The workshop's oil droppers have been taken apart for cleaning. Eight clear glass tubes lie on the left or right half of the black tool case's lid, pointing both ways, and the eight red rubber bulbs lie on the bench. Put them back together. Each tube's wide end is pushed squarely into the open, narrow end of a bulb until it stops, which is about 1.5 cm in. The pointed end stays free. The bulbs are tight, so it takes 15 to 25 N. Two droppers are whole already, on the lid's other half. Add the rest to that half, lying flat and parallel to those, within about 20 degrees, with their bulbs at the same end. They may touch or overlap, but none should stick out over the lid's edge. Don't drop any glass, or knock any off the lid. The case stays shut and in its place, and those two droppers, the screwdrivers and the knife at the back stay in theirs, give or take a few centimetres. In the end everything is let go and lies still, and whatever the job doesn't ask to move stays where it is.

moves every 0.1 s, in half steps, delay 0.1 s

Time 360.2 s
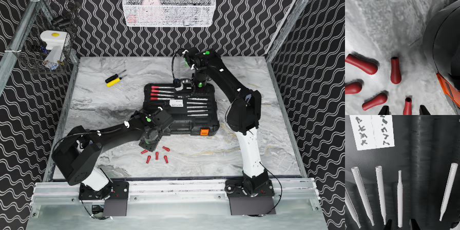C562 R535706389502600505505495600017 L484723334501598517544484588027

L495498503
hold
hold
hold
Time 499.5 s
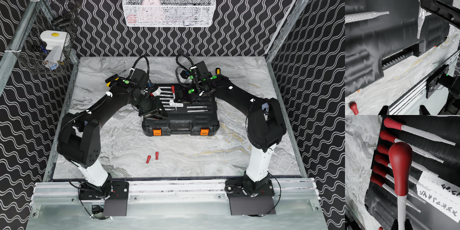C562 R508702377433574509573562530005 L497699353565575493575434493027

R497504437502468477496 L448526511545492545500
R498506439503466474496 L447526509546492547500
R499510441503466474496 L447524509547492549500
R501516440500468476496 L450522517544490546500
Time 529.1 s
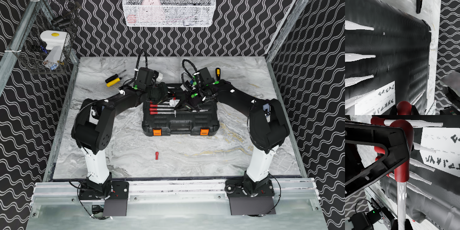C562 R508704367424564493564576498005 L508705387578555530557418502010

R502498528511502499496 L504500476493502499491
R502498528511504499496 L505500473493504499491
R502496528511504499496 L508496474493504499491
R502496528511504499496 L508496474493504499491
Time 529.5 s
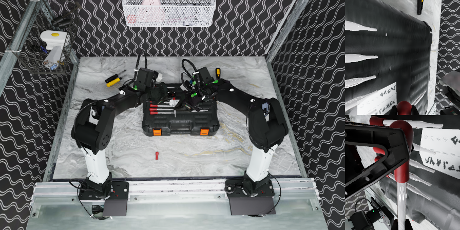C562 R508705367424564492565576498005 L508706387577555531557418503010

R502496528511504499496 L508496474493504499491
R502498528512504501496 L508498474493504499491
R502498528511504499496 L508500474493506499491
R502500528511504499496 L510502473493506499491
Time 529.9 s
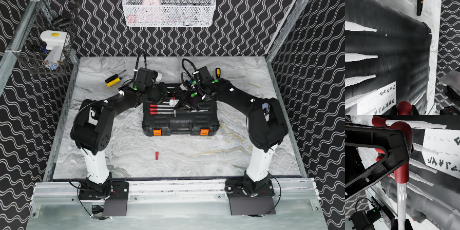C562 R508704367424564492564577499005 L508705387577555532558418503010

R502500528511506499496 L510502475493506499491
R504500527511506499496 L510502475492508497491
R505500529511506499496 L510502475492508497491
R505502529510506498496 L512502474492508497491
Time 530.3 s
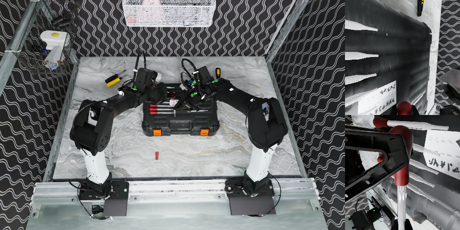C562 R507704368423564492564577500005 L507705387577556532558418503010

R504502527510506498496 L511502477492508497491
R503500525510506498496 L511504477492508497491
R505500524510506498496 L511502477492508497491
R505500524510506498496 L511502477492508497491
R505500524510506498496 L511502477492508497491
R505500524510506498496 L511502477492508497491
R505500524510506498496 L511502477492508497491
R505500524510506498496 L512502479493508499491
R504500522508506498496 L510502480493508499491
R504500522508506498496 L510502480492508497491
R504500522508506498496 L510502480494508496491
R504500522508506498496 L511502481495508498491
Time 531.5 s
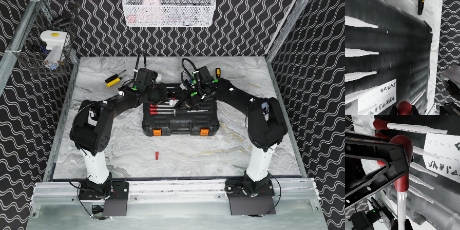C562 R507704368423564493564577500005 L508705386576556532558419504010

R504500522508506498496 L511502481495508498491
R503500521508504498496 L509502482495508498491
R503500521508504498496 L509502482495506498491
R503500521508504498496 L509502482495506498491
R503500521508504498496 L509502482495506498491
R502500519508506498496 L509500482495506498491
R502498519508506498496 L509502482495506498491
R502500519508506498496 L509502482495506498491
R502500519508506498496 L509502482495506498491
R502498519508506498496 L509502482495506498491
R504500518508506498496 L509502482495506498491
R504500509504504498496 L509502491496506497514
R504500498501504497496 L510502502501506497511
R504500498 L510500502501506497508
R497502470488498499496 L494496529509498500500
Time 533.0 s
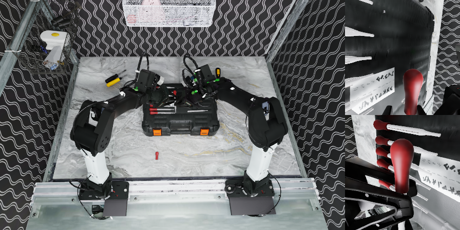C562 R509704374424565500565576503005 L510706382579557524557418506021

R491502458487496500496 L476488533512494501500
R491502458485496501496 L463478529512494501500
R491496458494490496496 L443466516514494507500
R492492455500484491496 L427456499517494512500
